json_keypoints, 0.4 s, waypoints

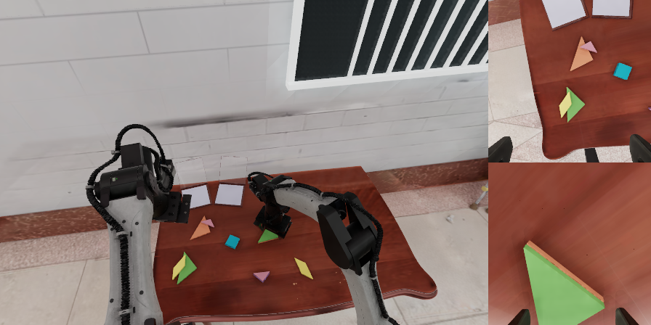R 350 -6 25, -1 0 -100, -51 -86 1, 66. L 270 283 283, 40 0 -92, -7 -100 -2, 94. Camera -93 75 824, 70 1 -71, -1 -100 -2
{"right": {"points": [351.3, -5.4, 145.1, 371.2, 31.3, 24.7, 327.9, -42.4, 25.4]}, "left": {"points": [222.3, 283.0, 392.5, 266.6, 225.7, 281.2, 274.0, 339.4, 284.0]}}

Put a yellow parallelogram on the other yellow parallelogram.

{"right": {"points": [340.0, -65.8, 235.1, 364.9, -30.6, 115.0, 313.5, -100.4, 115.2]}, "left": {"points": [229.7, 304.0, 288.0, 246.7, 266.8, 171.5, 274.0, 318.5, 173.7]}}
